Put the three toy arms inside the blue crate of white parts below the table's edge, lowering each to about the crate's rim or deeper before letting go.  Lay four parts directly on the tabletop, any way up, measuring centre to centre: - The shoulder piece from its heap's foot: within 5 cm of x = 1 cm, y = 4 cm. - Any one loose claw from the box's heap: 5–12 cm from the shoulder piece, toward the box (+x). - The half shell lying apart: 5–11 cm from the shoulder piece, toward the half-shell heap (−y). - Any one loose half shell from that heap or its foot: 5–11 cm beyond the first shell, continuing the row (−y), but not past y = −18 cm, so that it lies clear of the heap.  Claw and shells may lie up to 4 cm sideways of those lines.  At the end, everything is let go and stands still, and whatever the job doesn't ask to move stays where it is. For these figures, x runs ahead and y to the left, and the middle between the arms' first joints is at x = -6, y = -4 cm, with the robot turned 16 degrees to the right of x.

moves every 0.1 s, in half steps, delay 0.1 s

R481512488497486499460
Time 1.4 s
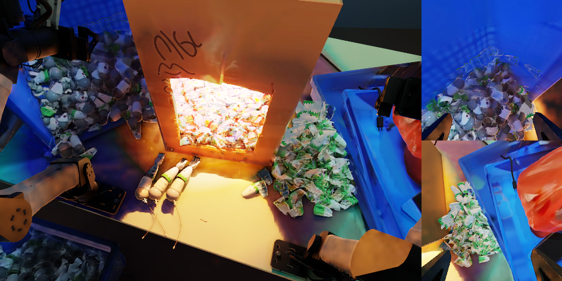C561 R596610332513586549596501472092 L424608384523554581596500473092

R459524475495472498460
R430538460494452496477
R407540451496436495494
R399542445496426495500
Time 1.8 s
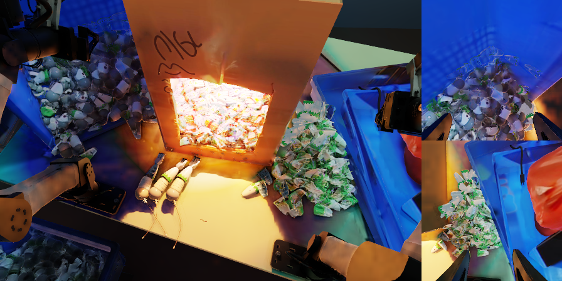C561 R590616327508589546599499484049 L424608384523554581596500473092

R398544448494422496500
R399546450494420496500
R401548451495420498500
R402548449495422498500
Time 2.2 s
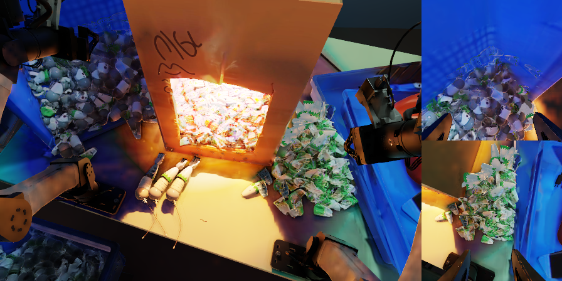C561 R575624318493591541598498522047 L424608384523554581596500473092

R403546450495422498500
R404546452494424496500
R405548456494426496500
R407548462495430493500
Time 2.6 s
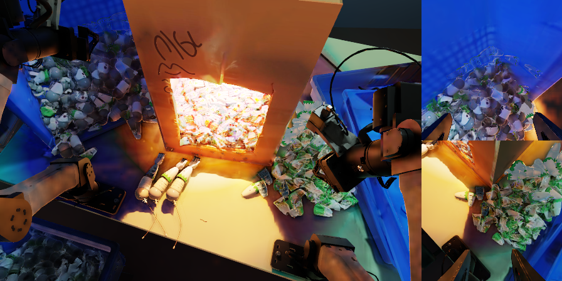C561 R558632309480593530580498561047 L424608384523554581596500473092

R410548469497432492500
R415548478497436491500
R417548483496440489500
R417546490497442486500
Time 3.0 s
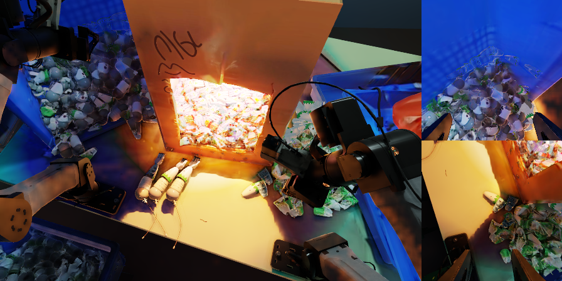C561 R542640304472594519546496589048 L424608384523554581596500473092

R418548496496442484500
R420546504498440484500
R422544507503438484500
R420540514505432485500
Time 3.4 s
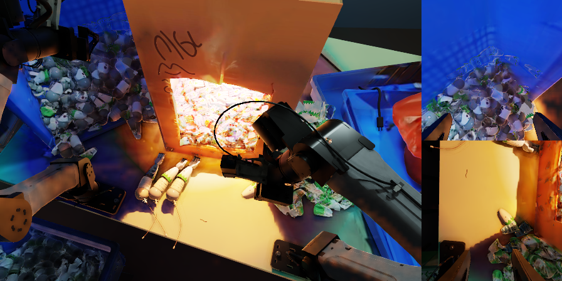C561 R527648303475597506514497599048 L424608384523554581596500473092

R418532521508430486500
R416524531510428488500
R413518536511426490500
R412518539512424491500
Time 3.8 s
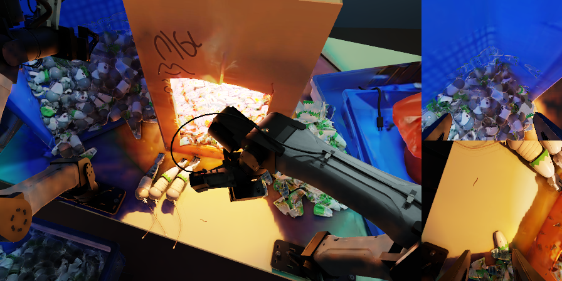C561 R514656306483599498478499598047 L424608384523554581596500473092

R410518539512422491500
R408518540512422491500
R408520538512422491500
R408524538511422490500
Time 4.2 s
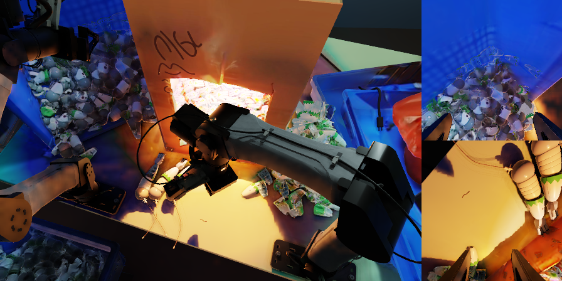C561 R500661312491599495444499583047 L424608384523554581596500473092

R408526538510420488500
R417522535509428490500
R428520531507436491500
R454508521507456495500
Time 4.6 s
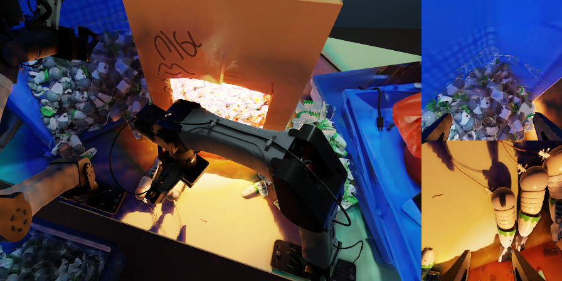C561 R485667318499600496418501557047 L424608384523554581596500473092

R474500512506474498500
R489494504504486500500
R490494502503490501500
R492496501503492501500
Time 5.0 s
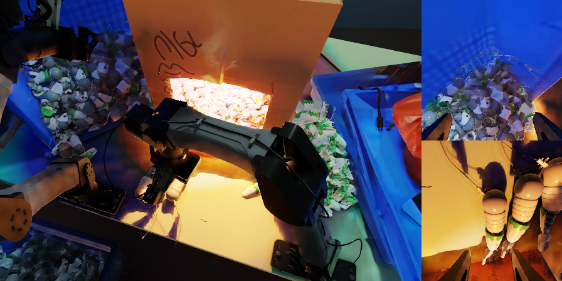C561 R482668319501600497412502547047 L424608384523554581596500473092

R490496502503494501500
R492496501
R492496501
R492496501
R492496501
R492496501
R492496501
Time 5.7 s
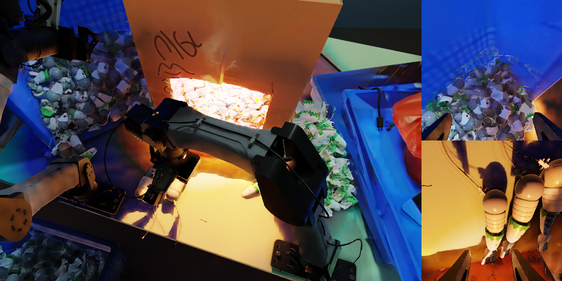C561 R482668319501600498411502545047 L424608384523554581596500473092

R492496501
R496500501
hold
hold
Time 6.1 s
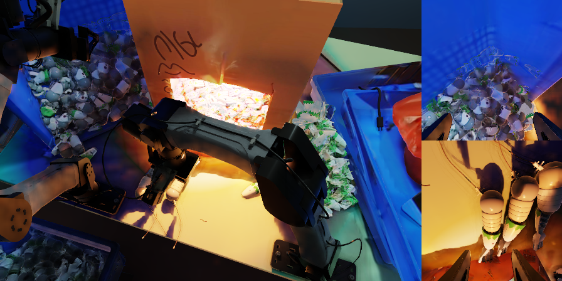C561 R481667320500600499410500544047 L424608384523554581596500473092

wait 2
R503520497499498498500
R506536493499494498500
R511552490499494496500
R518558485496496495500
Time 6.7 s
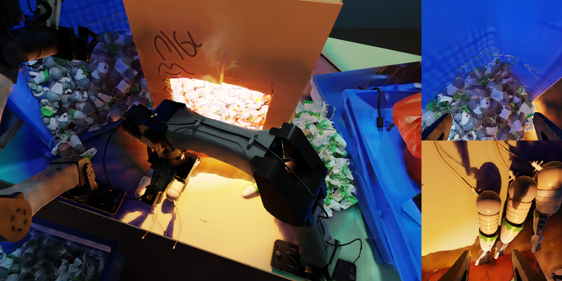C561 R480669320499600500410499543047 L424608384523554581596500473092

R517552487496496495500
R515544488496498495500
R514532491496498495500
R514528491496500495500
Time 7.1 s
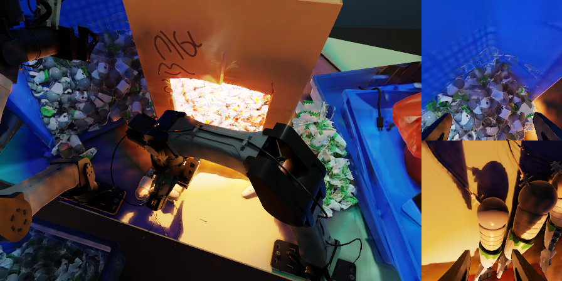C561 R481676319499600500409499541047 L424608384523554581596500473092

R514528491
R514532491
R514534491496500495500
R514532491496500495500
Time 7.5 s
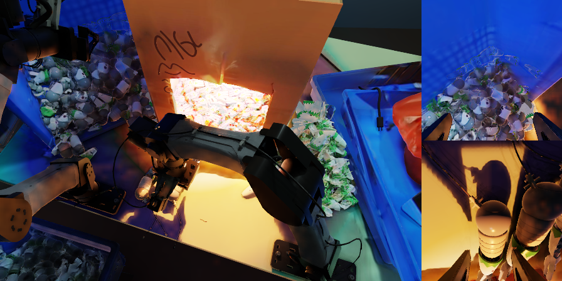C561 R481678319499600500409499541047 L424608384523554581596500473092

R514530491496500495500
R514524491
R514518491
R514514491
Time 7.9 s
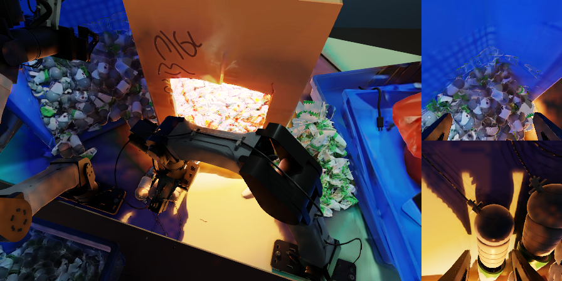C561 R481680319499600499409500541047 L424608384523554581596500473092

R512514491
R512514491
R512514491
R512514491
R512514491
R510510492
R507506495
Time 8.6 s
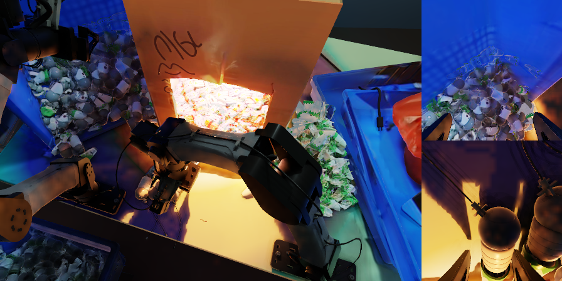C561 R482682319501600499409501541047 L424608384523554581596500473092

R503502497
hold
hold
hold
R501500497500500500468
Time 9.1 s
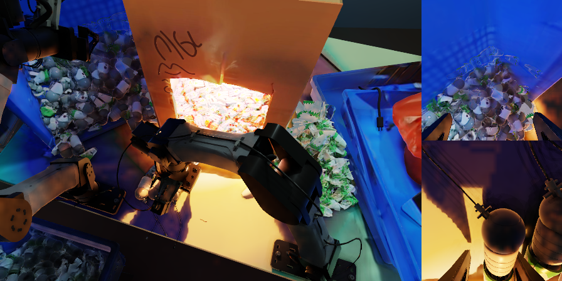C561 R483682318501600498409502541047 L424608384523554581596500473092

R499500498500500500468
R499500498500500500485
R500498500500500500486
R500498500500500500486
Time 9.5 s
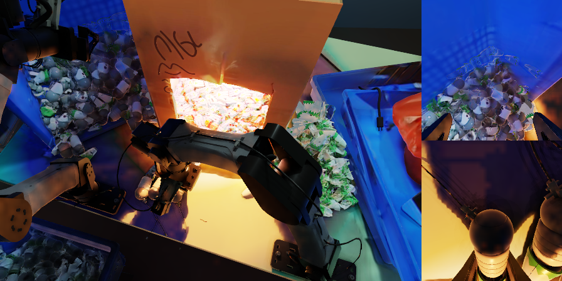C561 R483682318501600498409502541030 L424608384523554581596500473092

hold
R501472491
R502446482
R476422447504500511490
R443400425510502528490
R415406397513504542490
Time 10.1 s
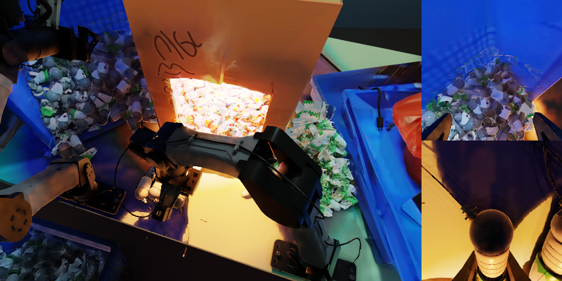C561 R483679312504600497408505538030 L424608384523554581596500473092

R412434381510508543490
R416464371503512542490
R422478369499514539490
R420474374499518539490
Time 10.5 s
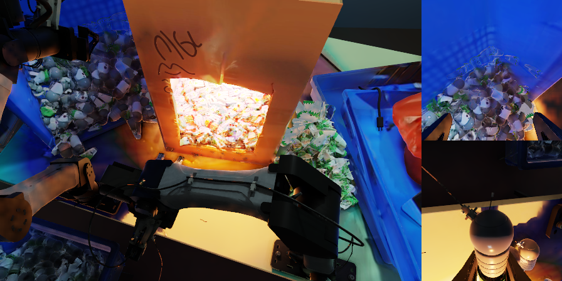C561 R467673292481598504408481533030 L424608384523554581596500473092

R414470380500520540490
R404478395496526540490
R398494408490530536490
R387524429480536527490
